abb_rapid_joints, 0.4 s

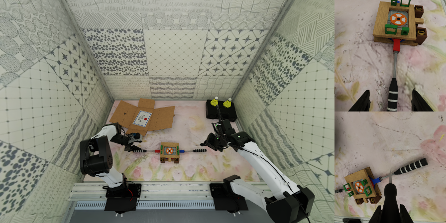R joints 18 61 55 -58 -13 48, 223 -192 162, 30 34 -89, -38 -81 -44, 23. L joints 13 95 56 -67 49 108, 243 232 90, -1 -78 -63, -100 -3 6, 50. Camera -94 53 859, 63 0 -77, 0 -100 0
T_ROB_R: MoveAbsJ [18.3,61.3,54.9,-58.2,-13.2,48.1], vmax, fine, tool0;
T_ROB_R: g_MoveTo 22.5;
T_ROB_L: MoveAbsJ [13.1,94.5,55.7,-66.9,49.3,108.1], vmax, fine, tool0;
T_ROB_L: g_MoveTo 50.2;

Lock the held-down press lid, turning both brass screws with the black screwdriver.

T_ROB_R: MoveAbsJ [-21.4,54.6,37.5,-33.3,-37.7,5.0], vmax, fine, tool0;
T_ROB_R: g_MoveTo 10.4;
T_ROB_L: MoveAbsJ [12.4,93.7,54.2,-65.0,46.0,109.9], vmax, fine, tool0;
T_ROB_L: g_MoveTo 49.5;
